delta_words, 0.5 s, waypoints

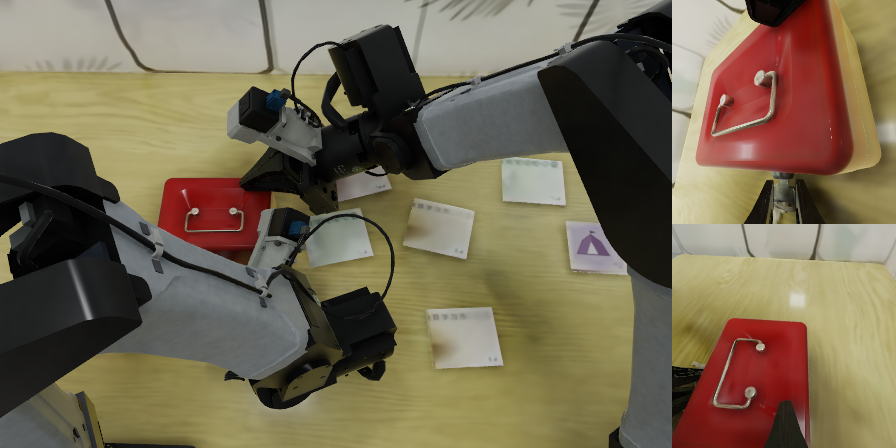R -100 536 349, -90 44 -6, -8 -1 100, 0. L -132 582 253, -46 54 70, 75 66 -1, 17. Camera 604, -1 88 48, 100 1 0

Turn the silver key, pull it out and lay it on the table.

R right 4 down 12 tipnear 1 cw 1 tipright 2 L up 1 ccw 1 tipright 1 close 16
